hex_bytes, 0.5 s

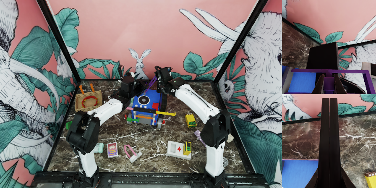R 152 668 597, 10 74 67, 99 1 -15, 29. L 40 638 606, 64 24 73, 40 -92 -4, 16. Camera 888, 0 77 63, 100 -1 0

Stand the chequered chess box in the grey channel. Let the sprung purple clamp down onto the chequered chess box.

76C8058B0800800800FFF800800800800800800E70
